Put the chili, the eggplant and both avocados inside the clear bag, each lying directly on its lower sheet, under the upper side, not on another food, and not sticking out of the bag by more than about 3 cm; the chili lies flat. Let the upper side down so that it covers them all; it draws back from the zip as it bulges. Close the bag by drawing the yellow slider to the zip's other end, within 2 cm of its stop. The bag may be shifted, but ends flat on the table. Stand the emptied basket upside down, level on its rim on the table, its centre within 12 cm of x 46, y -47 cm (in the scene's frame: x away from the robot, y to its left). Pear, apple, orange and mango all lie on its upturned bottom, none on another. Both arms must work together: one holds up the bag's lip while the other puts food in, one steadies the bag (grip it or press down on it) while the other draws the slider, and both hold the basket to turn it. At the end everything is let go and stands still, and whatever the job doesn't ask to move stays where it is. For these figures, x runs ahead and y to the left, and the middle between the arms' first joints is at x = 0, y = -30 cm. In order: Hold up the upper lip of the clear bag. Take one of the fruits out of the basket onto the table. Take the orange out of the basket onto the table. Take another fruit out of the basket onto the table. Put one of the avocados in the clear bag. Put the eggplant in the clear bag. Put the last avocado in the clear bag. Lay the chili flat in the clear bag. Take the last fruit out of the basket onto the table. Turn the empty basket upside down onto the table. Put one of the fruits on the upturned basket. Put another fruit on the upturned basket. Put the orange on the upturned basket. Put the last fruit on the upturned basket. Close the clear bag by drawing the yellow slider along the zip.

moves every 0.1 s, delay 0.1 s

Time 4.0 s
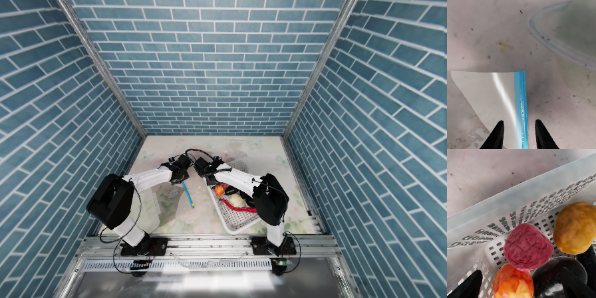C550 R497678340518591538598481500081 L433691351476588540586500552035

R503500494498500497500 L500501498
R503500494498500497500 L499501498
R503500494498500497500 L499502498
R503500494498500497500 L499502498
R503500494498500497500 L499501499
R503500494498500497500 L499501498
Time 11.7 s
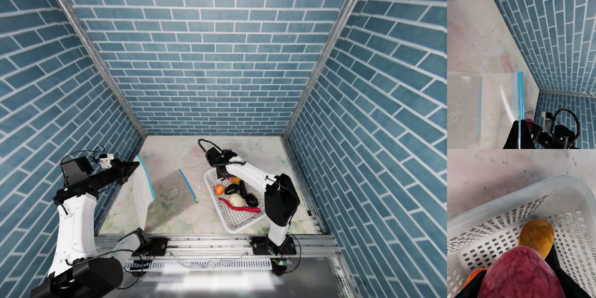C550 R510670346520591536598479500069 L403630337541543580536412529003

R501501497 L507492497504504498497
R501501497 L507492497504504499497
R500501497 L506492497504504499497
R500500498 L506492497504504499497
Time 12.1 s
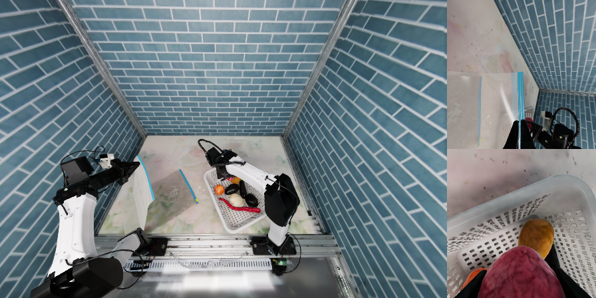C550 R510670345520591536598479500069 L403630337542543580536411529003

R500500498 L506492497504504499497
R500500498 L506492497504503499497
R500500498 L506492497504503499497
R500500498 L506492497504503499497
R500500498 L506492497504503499497
R500500498 L505492497504503499497
L505492498504503499497
L505492498503503499497
L504493498503503499497
L504493498503502500497
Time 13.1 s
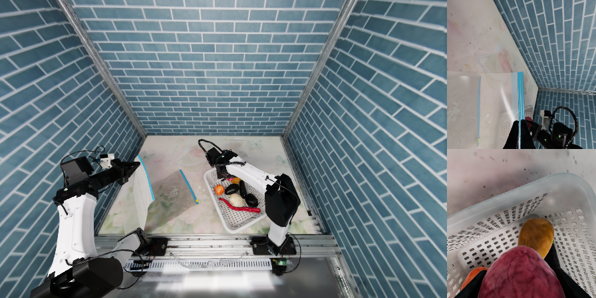C550 R511670345520591536598479500069 L404630337543543580536411528003

L504493498503502500497
L504493498503502500497
L504493498503502500497
L503493498503502500497
L504493498503502500498
L503493498503502500498
L503493498503502500498
L503494498503502500498
L503494498503502500498
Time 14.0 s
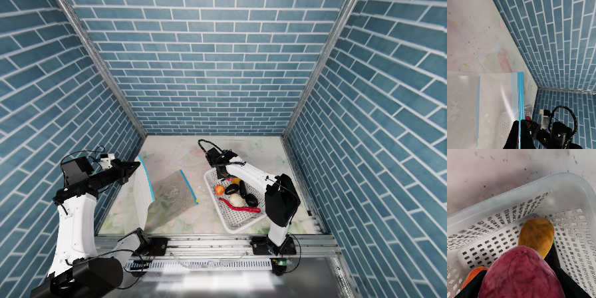C550 R510670345520591536598479500069 L404630337544542580535411528003

L502494498503501500498
L502494498503501500498
L502494498
L502494499
